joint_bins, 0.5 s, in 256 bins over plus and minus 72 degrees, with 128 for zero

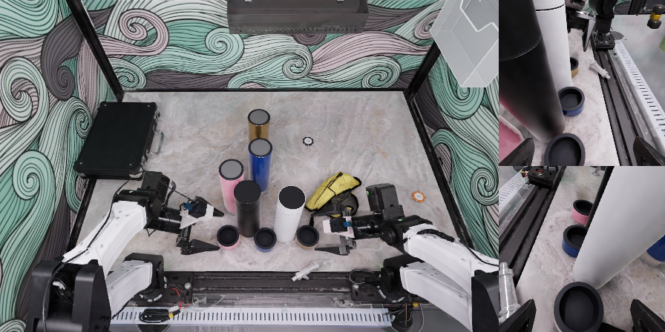R joints 16 55 9 -13 -58 -70, 126 -124 83, 6 90 -44, 97 5 25, 86. L joints -6 57 24 -53 67 85, 109 139 135, -6 -91 -40, -100 7 1, 86. Camera -176 46 858, 55 1 -83, 1 -100 -1

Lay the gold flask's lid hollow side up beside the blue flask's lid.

128 127 136 111 128 126 224 128 128 128 128 128 128 226
